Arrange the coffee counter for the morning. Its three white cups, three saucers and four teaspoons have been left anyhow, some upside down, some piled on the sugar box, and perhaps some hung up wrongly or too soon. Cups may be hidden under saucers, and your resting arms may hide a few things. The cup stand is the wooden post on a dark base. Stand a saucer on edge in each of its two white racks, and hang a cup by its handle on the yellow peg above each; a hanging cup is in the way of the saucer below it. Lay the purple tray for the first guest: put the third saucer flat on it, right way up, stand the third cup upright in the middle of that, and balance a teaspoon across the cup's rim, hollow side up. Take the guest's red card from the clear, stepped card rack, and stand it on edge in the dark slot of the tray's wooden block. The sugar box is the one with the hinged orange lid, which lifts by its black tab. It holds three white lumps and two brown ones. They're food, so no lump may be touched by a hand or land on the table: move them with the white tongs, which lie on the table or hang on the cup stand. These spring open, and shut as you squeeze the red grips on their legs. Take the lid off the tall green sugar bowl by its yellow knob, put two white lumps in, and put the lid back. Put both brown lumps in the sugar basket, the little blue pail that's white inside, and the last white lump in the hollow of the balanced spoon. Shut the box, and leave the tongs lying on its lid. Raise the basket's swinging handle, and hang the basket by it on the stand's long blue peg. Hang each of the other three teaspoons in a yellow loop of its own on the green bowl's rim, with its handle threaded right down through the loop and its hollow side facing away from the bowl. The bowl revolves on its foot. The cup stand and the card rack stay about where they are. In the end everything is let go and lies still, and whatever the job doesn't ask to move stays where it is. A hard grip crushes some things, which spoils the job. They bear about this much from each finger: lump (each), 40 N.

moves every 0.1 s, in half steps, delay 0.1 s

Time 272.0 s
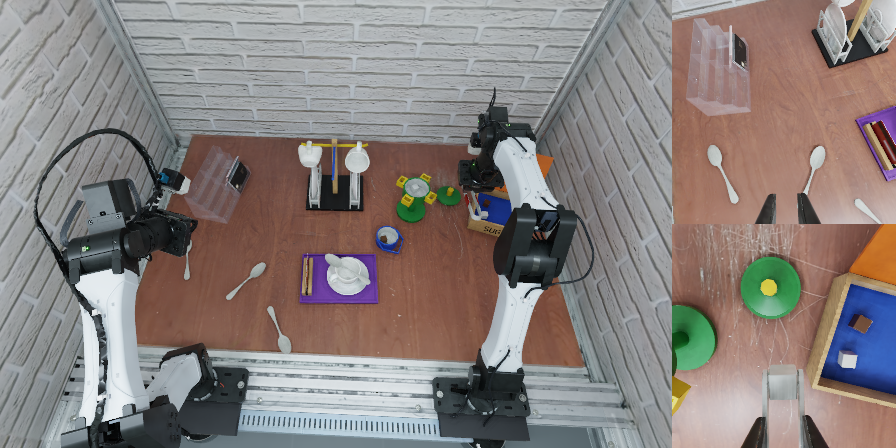C557 R584695406502598522600499496023 L428664358525571566594500465014

R368466488490462501500
R391500493487468500500
R408524502487474500500
R441560500485484499500
R464580499485490499500
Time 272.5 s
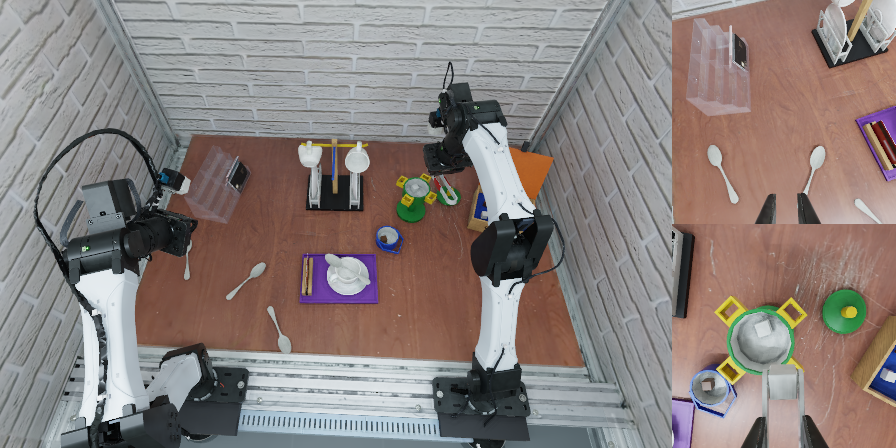C557 R561681408497596527598498518023 L428664358525571566594500465014

R483576499485496499500
R489558504489496499500
R487534511
R486534509
R488534508
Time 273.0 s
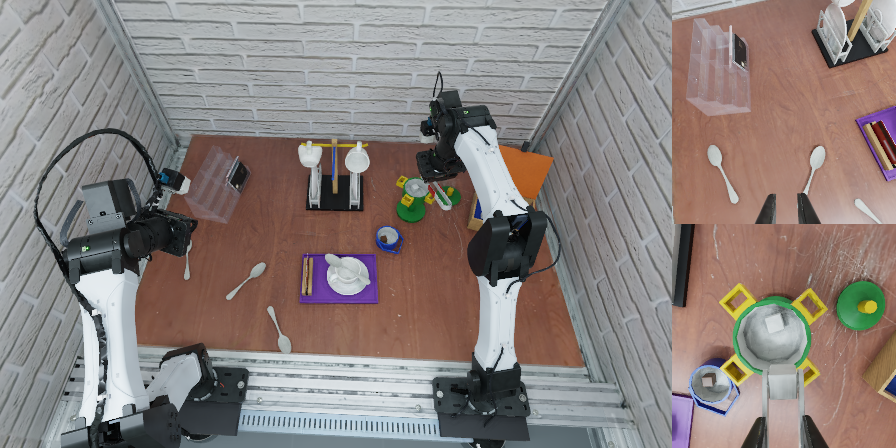C557 R560687407497597522598498521023 L428664358525571566594500465014

R488534508
R489534506
R490534503494498500500
R494528500
R497516499
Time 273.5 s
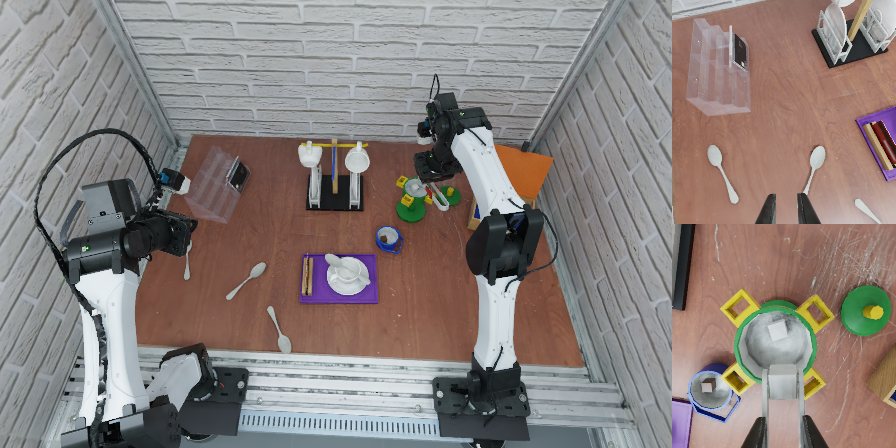C557 R558690408497598522598499522023 L428664358525571566594500465014

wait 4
R501496497
R499496498
R499496498
R501496497
R499496498
R499496498
R499510498
R497524497
R497522499
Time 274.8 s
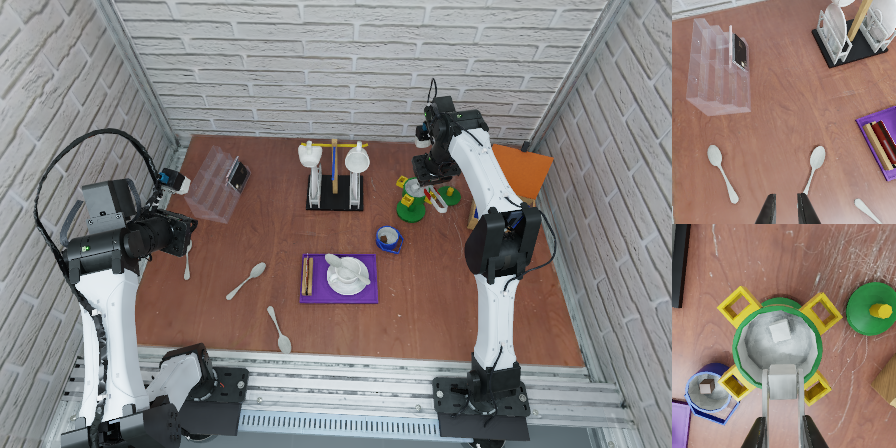C557 R558693407497598519598499522023 L428664358525571566594500465014

R497510505507500502500
R497494511513500502500
R497494509513502502500
R497488509513502502500
R497484511513500502500
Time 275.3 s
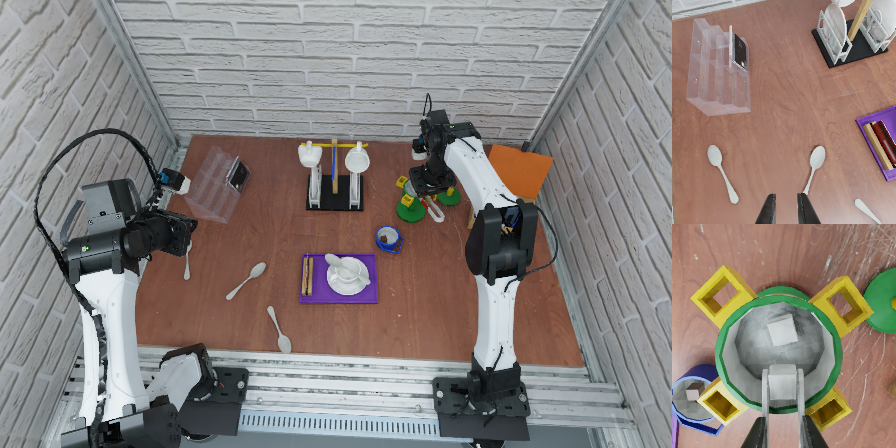C557 R558702406497599516597499522023 L428664358525571566594500465014

R499488509511502501500
R500492506509502501500
R501494502506502500500
R502494499
R502492499
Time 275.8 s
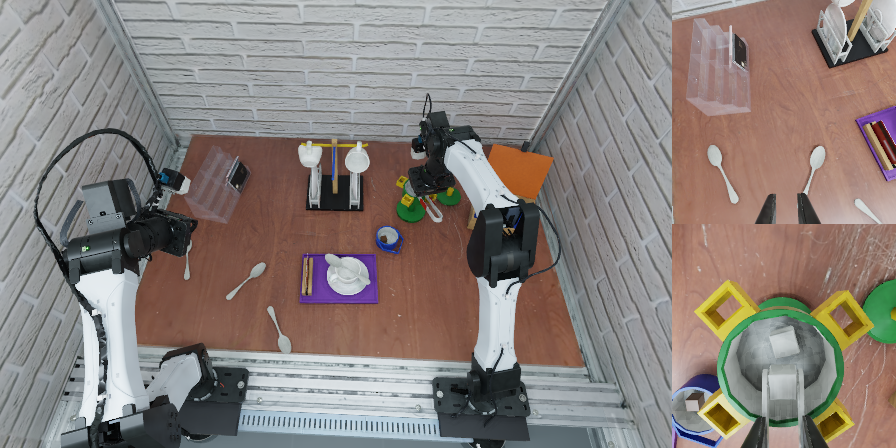C557 R557702408496598520597499523023 L428664358525571566594500465014

R503492497
R503492495
R503492495
R503492495
R503492495
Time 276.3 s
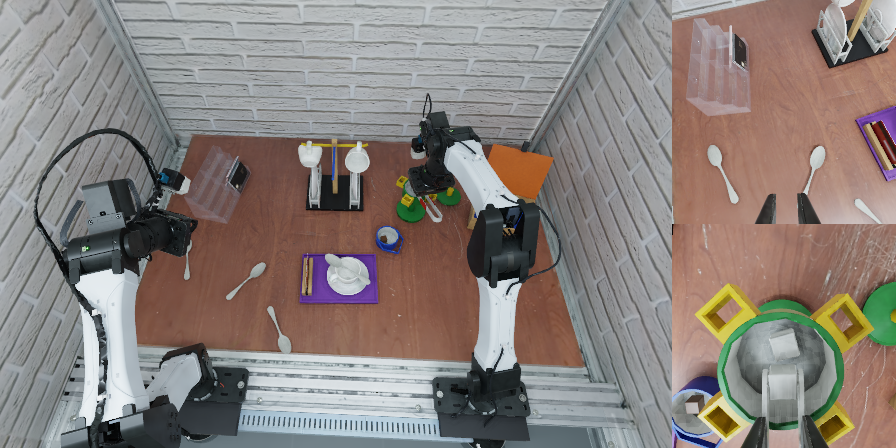C557 R557702408496598521597499523023 L428664358525571566594500465014

R501492496
R501492496501500502514
R501492496501500502505
R501494497
R502496499500500500495
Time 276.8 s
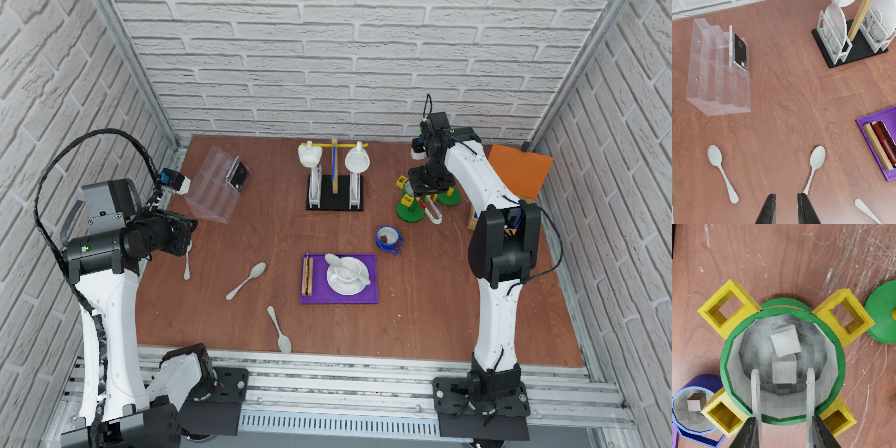C557 R557702407496598521597500522031 L428664358525571566594500465014

R503496503
R501496504
R501494504
R501496504
R501496502
R501496504
R501496504
R501496504
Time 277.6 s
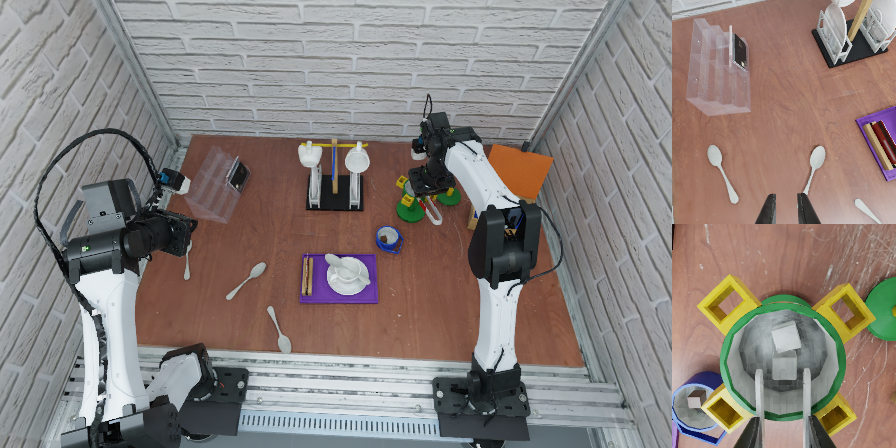C557 R557702407496598520597500522029 L428664358525571566594500465014

R500498506
R499498504
R499500504
hold
hold
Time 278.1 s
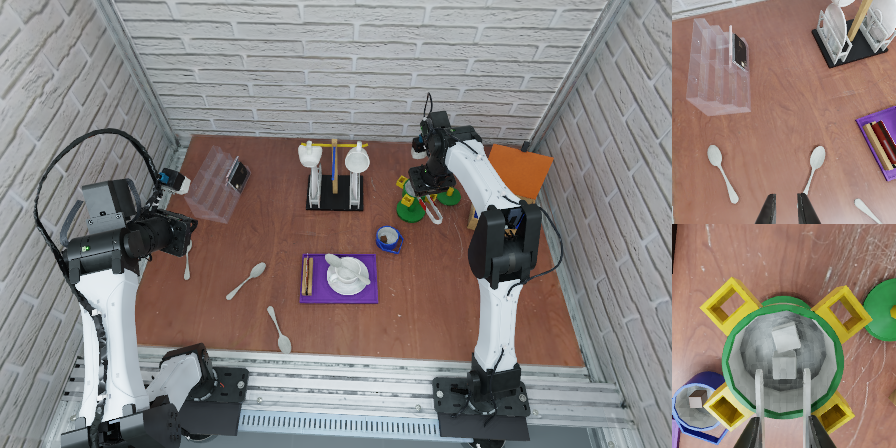C557 R557701407496598521597500522029 L428664358525571566594500465014

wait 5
R499490503
R499478503
R501464496497500499500
R503460484493500498500
R503460482491498499500
R503460484489494499500
R523484493491484497500
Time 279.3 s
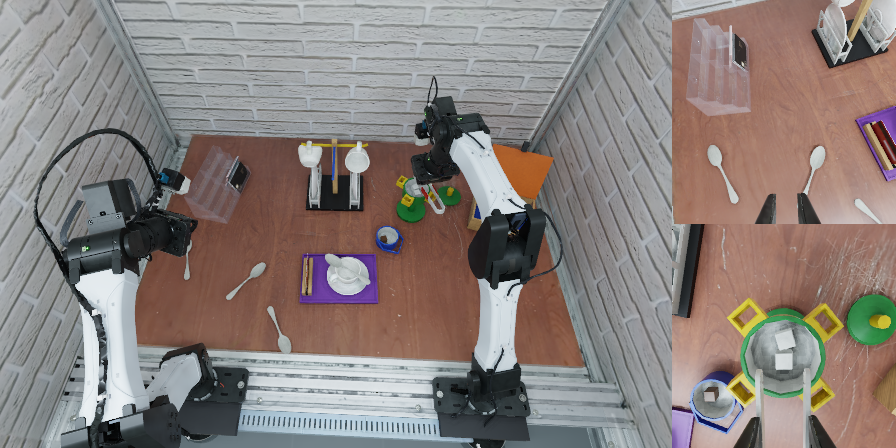C557 R557689409495596527597499523029 L428664358525571566594500465014

R542516495491474497500
R577552492487464494500
R599566495489458493500
R619570497492450494500
R626564501497444497500
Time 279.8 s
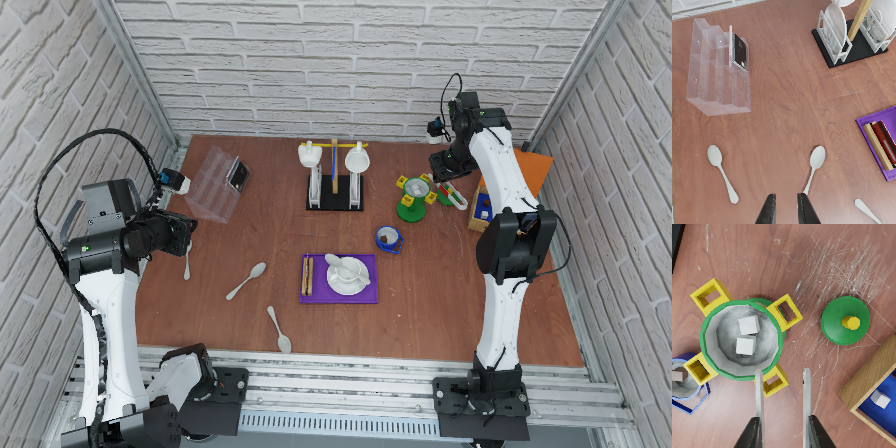C557 R567689409493597524594498535029 L428664358525571566594500465014

R631564502497442499500
R633576501496442501500
R623590498490444503500
R614590501490448503500
R594574503493460504500
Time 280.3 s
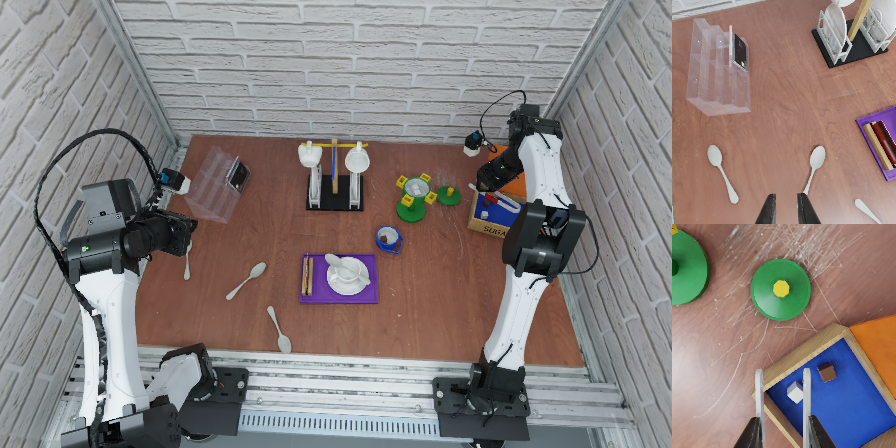C557 R599700411489597521580496560029 L428664358525571566594500465014

R578564502495470504500
R542564495494480506500
R515572489490486507500
R496562487488490508500
R490554489490494507500
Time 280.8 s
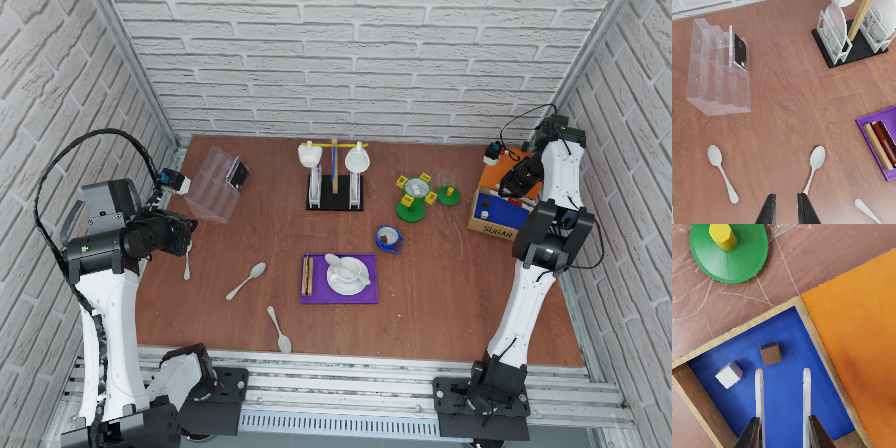C557 R614707413487597521571494570029 L428664358525571566594500465014

R490546489490496507500
R487542487490496507500
R490534489490498507500
R487532487490498507500
R489532487490498507500
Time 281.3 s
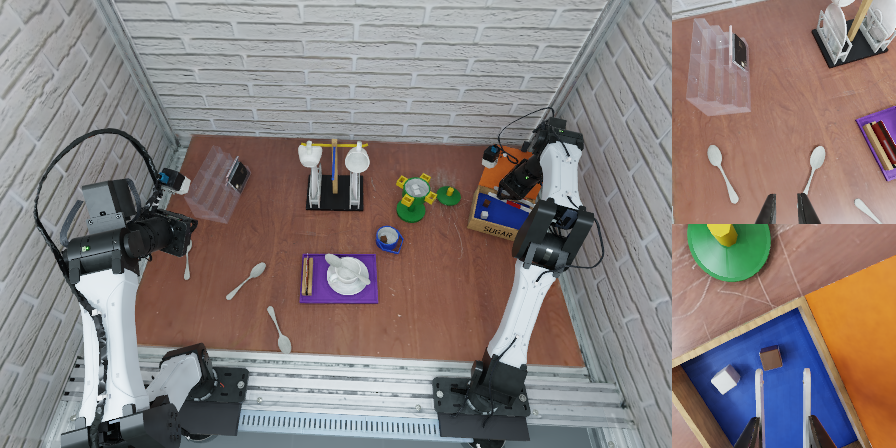C557 R613710414487597521570494571029 L428664358525571566594500465014

R491528486490500507500
R494518489493500504500
R496506493
R496498495
R499496498
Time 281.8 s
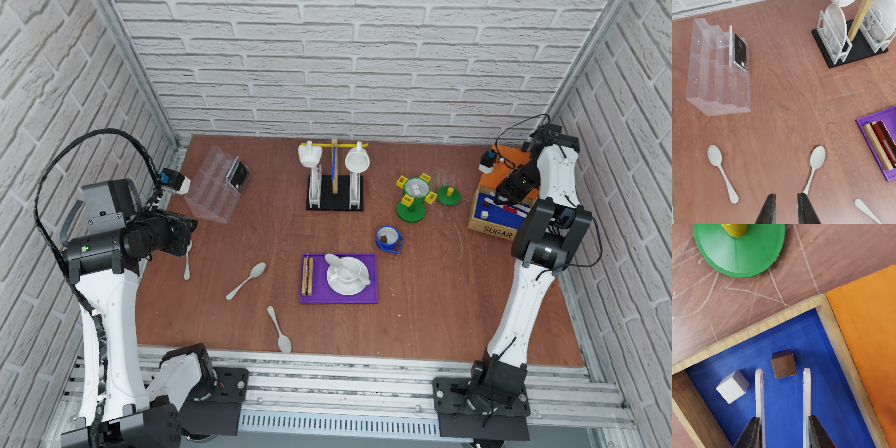C557 R612714412484597517570500572029 L428664358525571566594500465014

R502496499
R500496500
R501496502
R501496502
R501496502
R501496502
R501496502
R503496501
R503510503500496500500
R504524507501494502500
R502534508501494502500
R502542508
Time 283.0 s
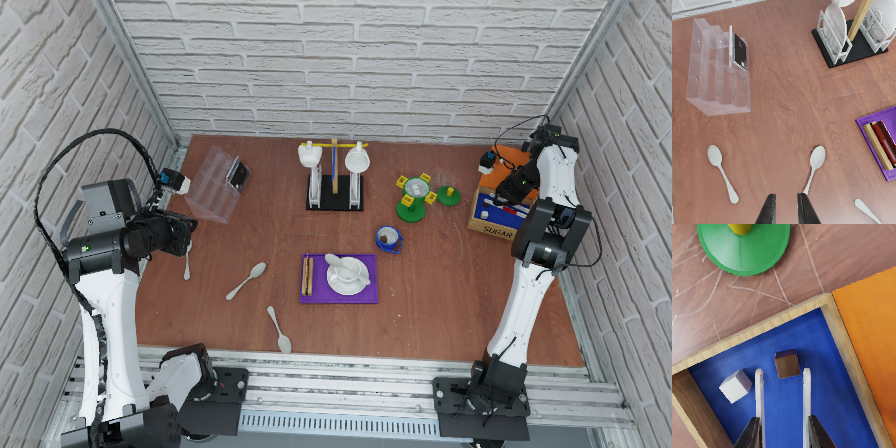C557 R612715412483597515569501572029 L428664358525571566594500465014

R504538507
R504536505
R504524507
R504516507
R504512505
